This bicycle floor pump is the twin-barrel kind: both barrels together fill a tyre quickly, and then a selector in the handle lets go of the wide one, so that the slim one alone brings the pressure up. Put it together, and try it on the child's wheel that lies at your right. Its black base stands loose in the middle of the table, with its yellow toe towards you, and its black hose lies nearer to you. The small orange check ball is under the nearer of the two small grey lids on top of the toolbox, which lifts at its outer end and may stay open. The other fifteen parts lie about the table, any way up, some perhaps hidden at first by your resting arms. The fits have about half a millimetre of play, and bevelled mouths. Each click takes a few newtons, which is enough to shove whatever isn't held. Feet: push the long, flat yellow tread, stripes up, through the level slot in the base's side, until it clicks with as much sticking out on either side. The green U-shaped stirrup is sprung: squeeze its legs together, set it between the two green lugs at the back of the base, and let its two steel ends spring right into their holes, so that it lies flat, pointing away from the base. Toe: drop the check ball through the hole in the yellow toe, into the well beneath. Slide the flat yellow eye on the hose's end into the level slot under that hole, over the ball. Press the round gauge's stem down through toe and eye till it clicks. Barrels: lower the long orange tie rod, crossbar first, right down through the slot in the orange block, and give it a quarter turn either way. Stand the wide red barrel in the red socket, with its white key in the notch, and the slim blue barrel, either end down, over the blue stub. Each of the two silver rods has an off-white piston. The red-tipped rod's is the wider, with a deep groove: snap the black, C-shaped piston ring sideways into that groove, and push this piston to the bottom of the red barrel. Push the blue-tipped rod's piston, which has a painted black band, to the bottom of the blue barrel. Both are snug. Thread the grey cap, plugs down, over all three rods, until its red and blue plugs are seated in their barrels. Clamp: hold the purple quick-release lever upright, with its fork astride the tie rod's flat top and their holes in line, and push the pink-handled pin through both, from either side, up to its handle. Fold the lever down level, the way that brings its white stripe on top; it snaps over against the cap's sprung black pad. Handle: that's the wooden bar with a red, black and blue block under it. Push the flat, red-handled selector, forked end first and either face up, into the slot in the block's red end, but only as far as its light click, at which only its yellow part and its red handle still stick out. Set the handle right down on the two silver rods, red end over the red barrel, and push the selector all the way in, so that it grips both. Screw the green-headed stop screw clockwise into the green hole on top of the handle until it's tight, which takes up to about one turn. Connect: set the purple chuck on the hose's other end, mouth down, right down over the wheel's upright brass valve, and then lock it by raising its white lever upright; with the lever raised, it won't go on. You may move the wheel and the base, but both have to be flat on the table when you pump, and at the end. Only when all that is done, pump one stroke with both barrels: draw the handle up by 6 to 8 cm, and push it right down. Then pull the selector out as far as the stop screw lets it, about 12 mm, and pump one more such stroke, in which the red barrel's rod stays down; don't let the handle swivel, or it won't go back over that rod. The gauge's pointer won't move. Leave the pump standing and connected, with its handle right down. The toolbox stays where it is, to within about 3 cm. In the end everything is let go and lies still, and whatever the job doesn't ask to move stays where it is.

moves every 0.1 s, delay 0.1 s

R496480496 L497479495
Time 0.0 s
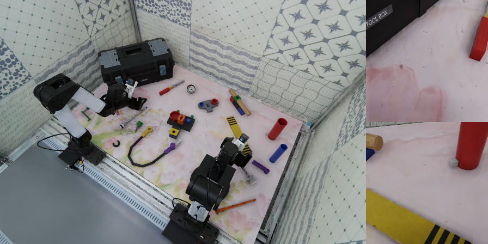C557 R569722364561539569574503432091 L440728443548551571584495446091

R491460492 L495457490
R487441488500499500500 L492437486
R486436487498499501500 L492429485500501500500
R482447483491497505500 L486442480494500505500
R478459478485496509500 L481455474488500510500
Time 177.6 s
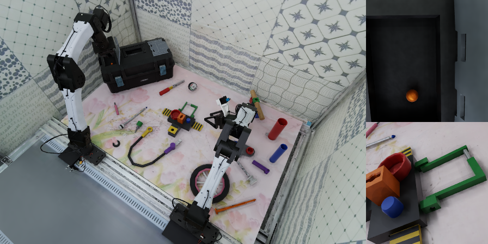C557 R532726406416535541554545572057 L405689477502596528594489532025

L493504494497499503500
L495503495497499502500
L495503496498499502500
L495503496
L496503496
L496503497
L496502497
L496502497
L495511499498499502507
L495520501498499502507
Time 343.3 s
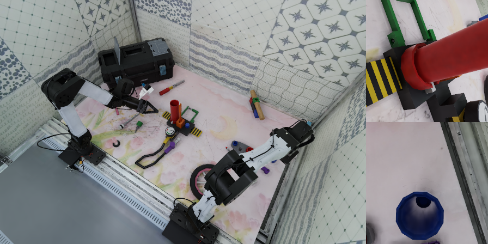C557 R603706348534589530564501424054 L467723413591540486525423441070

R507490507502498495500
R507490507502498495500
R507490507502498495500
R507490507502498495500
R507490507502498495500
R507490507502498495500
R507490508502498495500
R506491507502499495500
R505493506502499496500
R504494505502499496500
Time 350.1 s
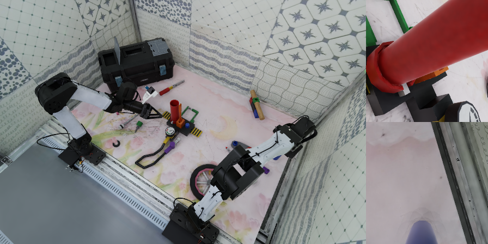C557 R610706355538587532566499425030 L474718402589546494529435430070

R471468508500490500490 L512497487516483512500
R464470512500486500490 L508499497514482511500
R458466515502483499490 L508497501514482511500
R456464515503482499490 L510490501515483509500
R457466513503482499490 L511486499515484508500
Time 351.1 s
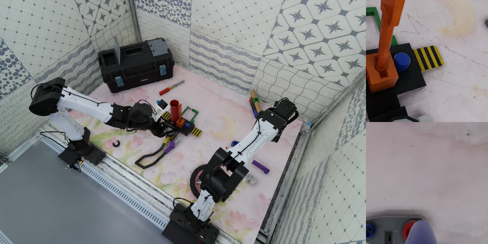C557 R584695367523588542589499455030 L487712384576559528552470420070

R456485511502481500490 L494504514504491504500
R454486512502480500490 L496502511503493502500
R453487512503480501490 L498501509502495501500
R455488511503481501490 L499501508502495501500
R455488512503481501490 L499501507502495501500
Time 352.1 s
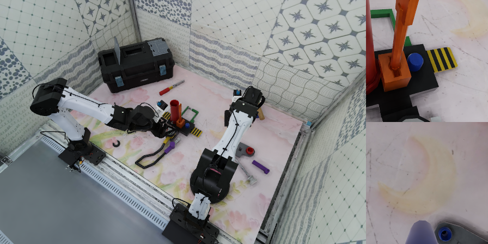C557 R552696381501588548600499501030 L485712386573559533557474422070

R455490511502481501490 L500501506501496501500
R455491511502480502490 L499501507501496501500
R458492511502481502490 L499501507501496501500
R459492514502481502490 L500500506501497501500
R458493516502480502490 L500499504
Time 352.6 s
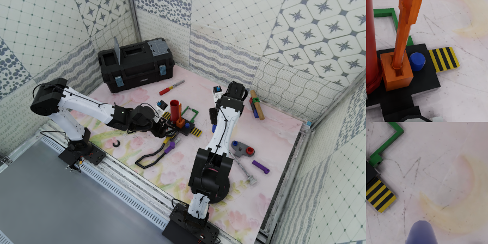C557 R536696387490588547597498524030 L485713386573560534557474422070

R460492516502481502490 L501499504
R458492515502481502490 L501499504
R457492515502481502490 L501499505
R460492514501481503490 L501499504
R461492513501482503490 L500499504
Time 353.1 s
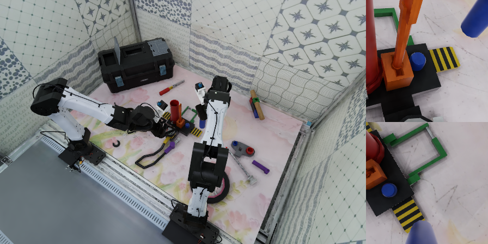C557 R520697394479588543589498546030 L485713386572560534557474422070

R466492511501484503490 L500499504
R469492508501485503490 L500499505
R473492506501487503490 L500499504
R477492504500489503490 L501499504
R484491501500492503490 L501499504
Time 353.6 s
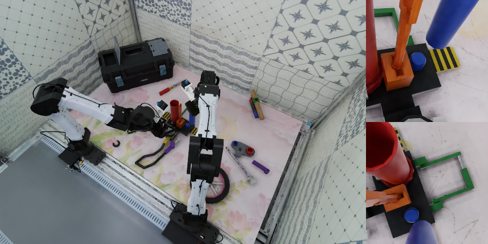C557 R510698399473588540580498560030 L485713386572560534557475422070

R488495499500494503490 L500499504
R492497498500496503490 L500499504
R492500498500496503490 L500499504
R491503499500496503490 L500499505
R491506499500496503490 L500499505
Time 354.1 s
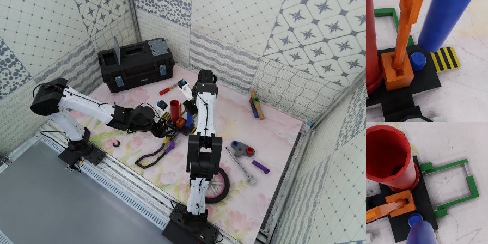C557 R508698400471588539578498563030 L485713387572560534558475422070

R491508499500496503490 L501499504
R492505500500497503490 L501499503
R493501500501497503490 L501499503
R493498500501498503490 L501499503
R494498499501498503490 L501499503
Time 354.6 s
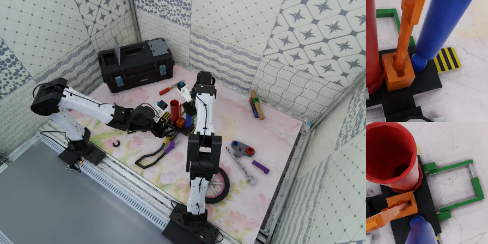C557 R507701400471588538577498564030 L485713387572560535558475423070

R494497499500498503490 L501499502
R494496499500498503490 L500500502
R494496498500498503490
R495496498500498503490
R495496498500498503490
R495496498500498503490
R495496498500498503490
R495496498500498503490
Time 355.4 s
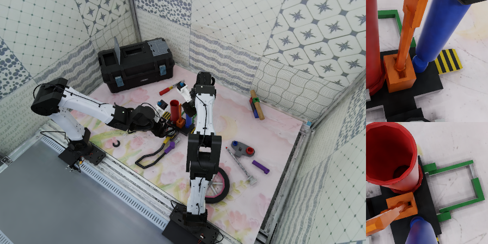C557 R507701400471588538577498564030 L485713387572560535559475423070

R495496498500498503490
R496496499
R498497499
R499497499
R499497499
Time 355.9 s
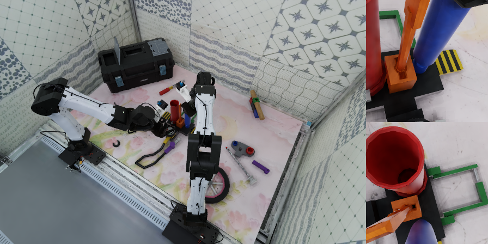C557 R506701400468587538576499565030 L485713387572560536559475423070

R500497499
R500498499
R500497499
R500497499
R500497499
R500497499
R500497499
R500497500
R500497501
R500497501
R500498501
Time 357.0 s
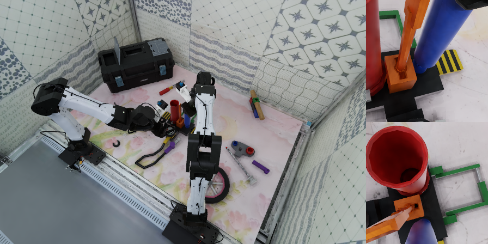C557 R505700399468587537576500565030 L485713387572560536559475423070

R501498501
R501501501
R501504501
R502506502
R502509502
R502512502
R502514501
R502514502
R502514502
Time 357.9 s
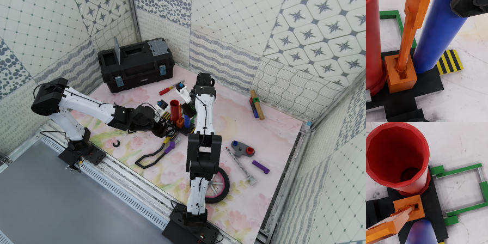C557 R505703399468587537575500566030 L485713387572560536559475423070

R502511502
R502509502
R503505502
R502505502
R502505501
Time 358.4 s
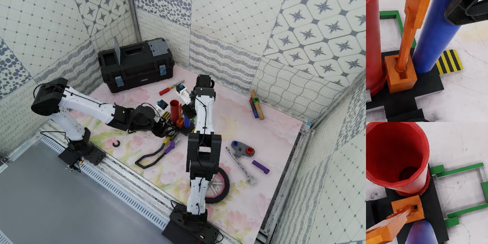C557 R505704399468587537575500566030 L485713387572560536559475423070

R502505501
R502505501
R502505501
R502505501
R502505501
R502504500
R501502500
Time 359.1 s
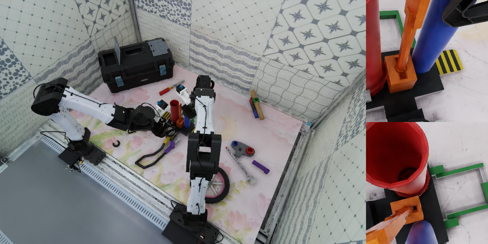C557 R505705400468587538575500566030 L485713387572560536559475423070

hold
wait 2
R501503500
R502505500
R502506500
R502508499
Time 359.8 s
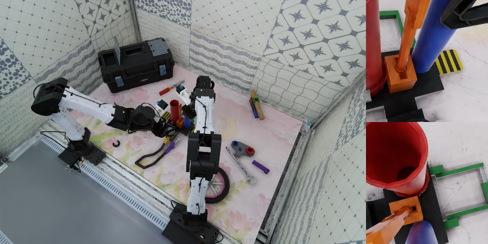C557 R506706400468587538575499566030 L485713387572560536559475423070

R501509498499500500490
R500509498498500499490
R500509497
R501510496497500499490
R502511495496501499490
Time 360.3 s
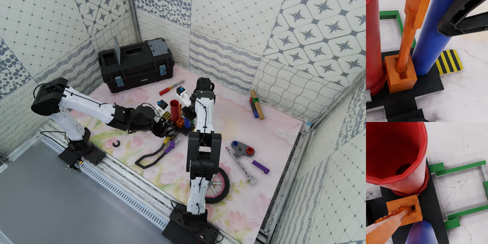C557 R506709400468587538575499566030 L485713387572560536559475423070

R501512494496501499490
R501510494496501499490
R502510494496501499490
R502510494496501499490
R502510494496501499490
R502509494496501499490
R502510494496501499490
R502509494496501499490
R502510494496501499490
R502510494496501499490
R502510494496501499490
R501504497498500500490
R500499500500500500490
R499499500500500500522
R499499500500500500522
R500499500500500500520
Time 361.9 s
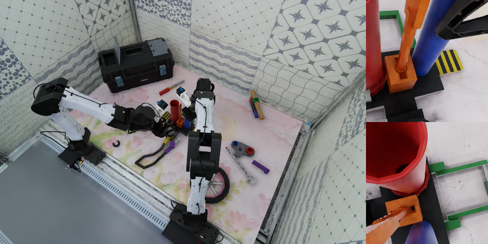C557 R506709400468587537575500566050 L485713387572560536559475423070

hold
hold
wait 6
R504488496 L486502506497500505462
R509477491 L473504513493499511462
R509475490 L471503512493500511479
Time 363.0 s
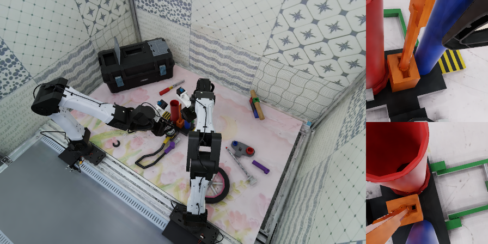C557 R506709399467587536575501566051 L482714390568564536562477425033

R508462487 L466499510491501513500
R505453484503500500500 L462501506489503515500
R502454485504500501500 L468503502490503513500
R491450485506500502500 L467505503491504514500
R481452483506500502500 L468507501491505514500
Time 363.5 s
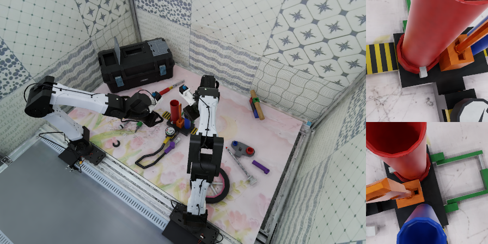C557 R509700395467587537575501566051 L471714397557576531568478430033

R474453483505500503500 L466506502491505515500
R466452483506501504500 L467503506491504515500
R463453483507502504500 L469502506490505515500
R464456482507503504500 L470502506490505514500
R463467481507504505500 L471506506489505515500
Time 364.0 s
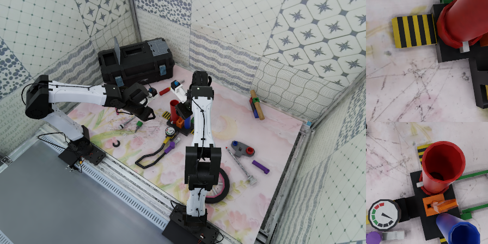C557 R496687390463584541574500567051 L461714403544587523572482433033

R462481481506505505500 L472511505488506517500
R463492482506506504500 L475511506488506518500
R465500488507506504500 L478509507488506517500
R467503492509507504500 L479508509488506516500
R469505495511507504500 L480507509488505516500
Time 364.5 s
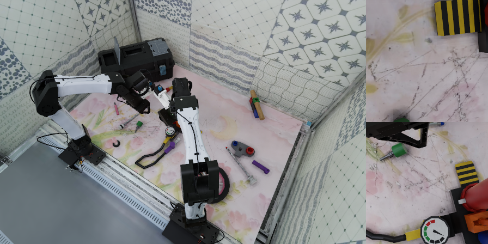C557 R480688380459581542574503567051 L454716412527595512574487434033

R469506498512507504500 L481508510487505516500
R470506500513508504500 L484507510487505517500
R471506502513508505500 L484506511487504517500
R471506502514508505500 L484506510487504517500
R471506503514508506500 L483505510486504517500
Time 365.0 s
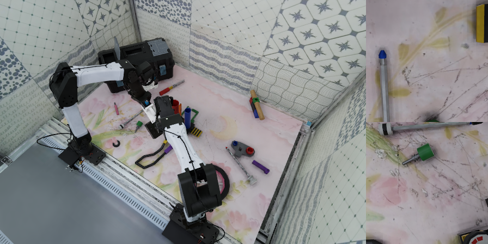C557 R466700374458579545575503566051 L452718422511599502576493435033

R470504503514508506500 L483505510486504518500
R469503504515508507500 L483505510486503518500
R469502504515508507500 L482504510486503518500
R469504504514508508500 L479504509485503519500
R469505505514508508500 L480502501488503516500
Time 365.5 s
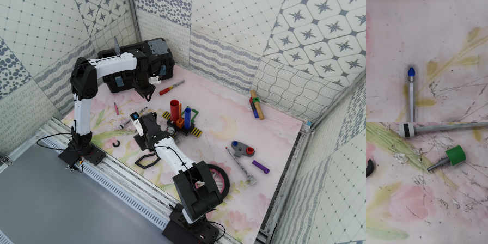C557 R453711369456574551576501565051 L452720434496599491577497436033

R468509505513508508500 L480501491490503512500
R468513504512508507500 L482499483492503509500
R467513503511508508500 L486498485494503507500
R467510504512509509500 L489498487495503506500
R469507505512509509500 L490498488495502505500
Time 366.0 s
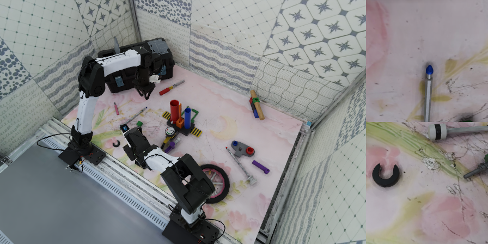C557 R440722364454569556577500564051 L449721435490598486577499436033

R478499507511508508500 L491499489495502505500
R481496508510508508500 L491499489496502504500
R484494508509508508500 L492499489496502504500
R484497506508507507500 L492499489496502504500
R486499504507506506500 L492499490496502504500
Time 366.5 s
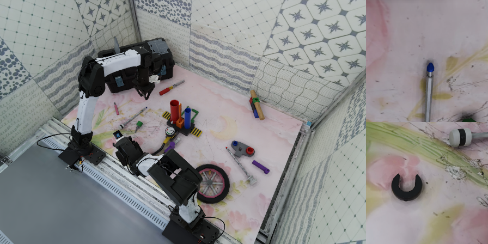C557 R432728363453563561579499561051 L449721434489598486577499436033

R490497504507506505500 L492499489496502504500
R491496505507505505500 L492499490496502504500
R492495504506505505500 L492499490496502504500
R493495504506505505500 L492499490496502504500
R493496503505505504500 L492499490496502504500
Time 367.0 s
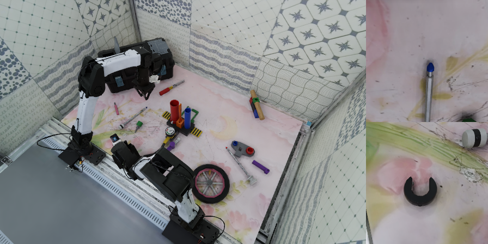C557 R428730362453561564580499560051 L449721434489598486577499436033

R494496503505505504500 L492499490496502504500
R496495504504505504500 L492499490496502504500
R498492505505504504500 L494500492497502503500
R499491506504504504500 L496500494498501502500
R499491505504504503500 L498501496
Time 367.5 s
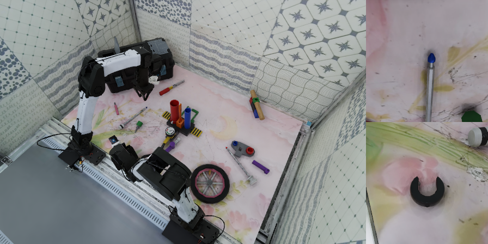C557 R426731362452560565580500560051 L447720433487598483576499435033

R500492505504504502500 L498500496
R500492505504504502500 L498501496
R499492505504504503500 L498501496
R499492505504504503500 L499501496
R499492504504504503500 L498501496
R499493504503503502500 L499501496
R499493504503503502500 L498501496
R499493504503503502500 L499501496
R499493504503503502500 L499501496
R499493504503503502500 L499501496
R499493504503503502500 L498501496
R499493504503503503500 L498501496
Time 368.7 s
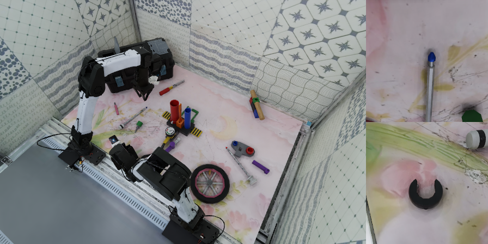C557 R427731362453559566581499559051 L447720433487598483576499435033

R499493503503503503500 L499501496
R499495503502502502500 L498501496
R500497502 L498501496
R500498501 L498501496
R500498501 L498501497
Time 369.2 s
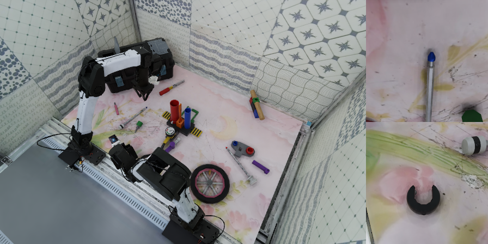C557 R426730363453557568582499557051 L447720433486598483576499435033

R500498501 L499500497
R500498501 L499500497
R500498501 L499500497
R500498501 L499500498
L499500498
L499500498
R494506510 L498515495
R489513519 L497529492500501500500
R486517526 L498536492
R486510524 L504527499503502496500
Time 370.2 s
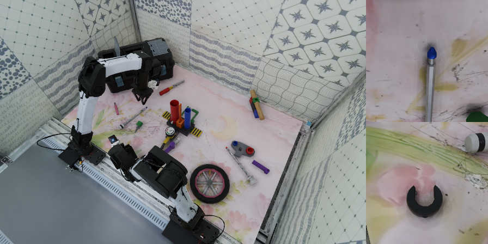C557 R424735365455559567583499556051 L444729428481596478575500434033

R488502522502499502500 L509519505505501494500
R487498517503498502500 L509515507506501494500
R488499515502498502500 L507515505505500495500
R490501512501498501500 L506513504504500496500
R491501510 L506510504504500496500
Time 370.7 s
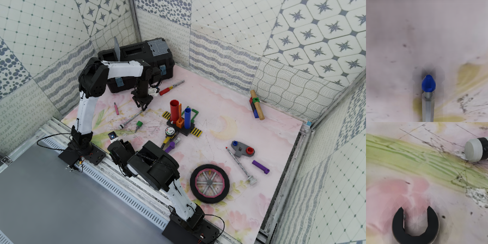C557 R422738371455557569583499555051 L444737427483596480575499434033

R492500509 L506508504504500496500
R493500509 L505508503503500497500
R493500509 L505507503503500497500
R493501510 L505507503503500497500
R494500509 L504507502502500497500
